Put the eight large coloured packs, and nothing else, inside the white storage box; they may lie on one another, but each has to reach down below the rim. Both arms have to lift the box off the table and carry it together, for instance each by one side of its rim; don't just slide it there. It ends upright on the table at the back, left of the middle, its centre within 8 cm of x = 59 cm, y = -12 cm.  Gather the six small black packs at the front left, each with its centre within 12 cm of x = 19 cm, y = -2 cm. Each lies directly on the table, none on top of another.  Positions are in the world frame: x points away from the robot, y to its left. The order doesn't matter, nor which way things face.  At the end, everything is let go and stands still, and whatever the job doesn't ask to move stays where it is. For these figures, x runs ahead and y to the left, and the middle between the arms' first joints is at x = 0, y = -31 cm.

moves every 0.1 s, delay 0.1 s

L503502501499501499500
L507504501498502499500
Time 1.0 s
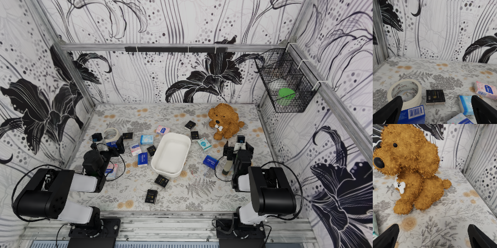C551 R559691380515524596599492487091 L403681381504509599599488497091

L511507502491502497490
L515509503486502494490
L514507504481501492490
L512506504479499491495
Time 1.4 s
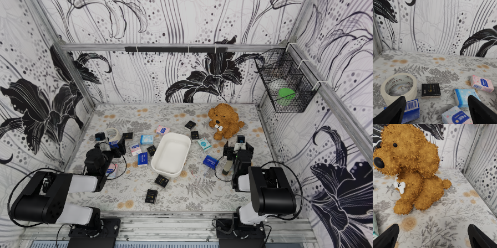C551 R559691380515524596599492487091 L407683381508517598599486495081

L509513502474497491495
L508520499471496492500
L507522497469494493500
L506520495470493494500
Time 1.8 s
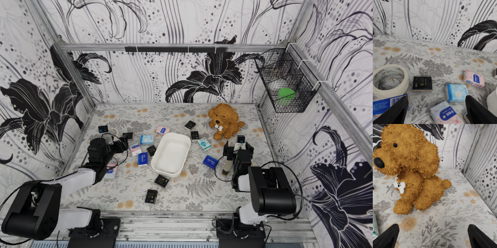C551 R559691380515524596599492487091 L411683383510536593597477498076

L506518494470492495500
L505518493470491496500
L505521493469491497500
L505521491469490498500
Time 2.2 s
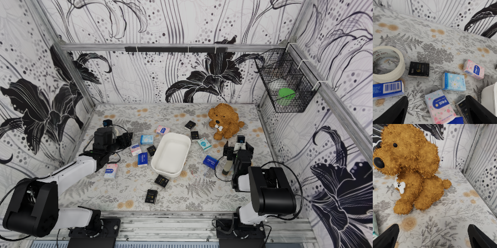C551 R559691380515524596599492487091 L415685384509559580596473509076

L505519490470489500500
L505517490470489501500
L504515489471488503500
L503515489471488504500
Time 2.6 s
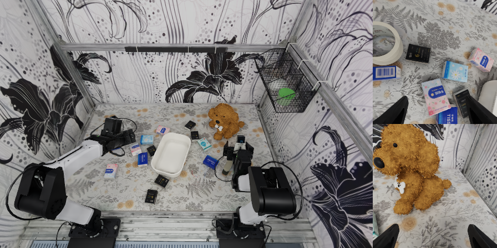C551 R559691380515524596599492487091 L419689385505578562594476523076

L503515487471488506500
L503514486473488507500
L499511485479490507500
L498509484484492506500
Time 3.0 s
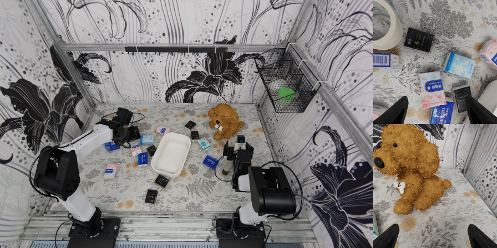C551 R559691380515524596599492487091 L423692385498591541593486535076

L497507486488494506500
L499506491490495505500
L502506495492496505500
L502506496493497505500
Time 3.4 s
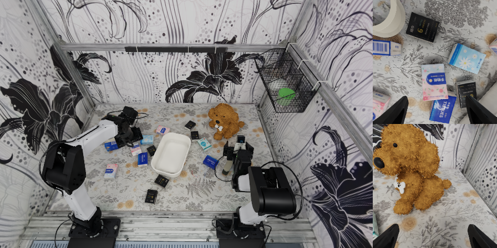C551 R559691380515524596599492487091 L424694383494595531591493540076

L500504496494497505500
L498502496496498504500
L496500497497498504500
L495499497498498504500
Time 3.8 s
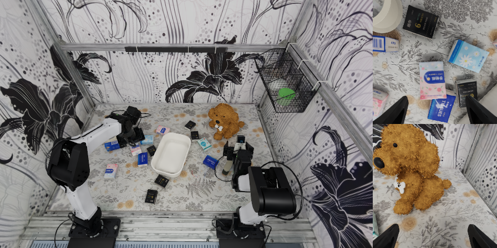C551 R559691380515524596599492487091 L426696383493596527591496540076

L495499498498498504500
L496499498498498503500
L497499499499498503500
L498500498
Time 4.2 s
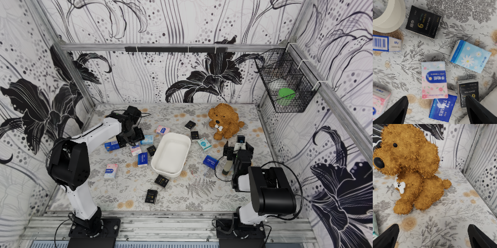C551 R559691380515524596599492487091 L425695382491596526591498542076

L499501498
hold
hold
hold
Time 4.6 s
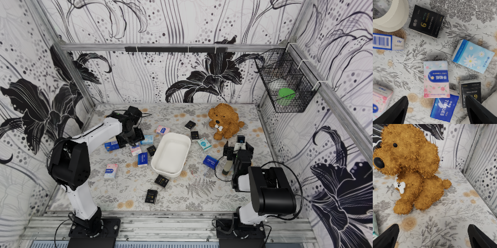C551 R559691380515524596599492487091 L424695382489596525591500543076

hold
L498504502
L497508502
L496520503
L496532504500502499500
L496538502
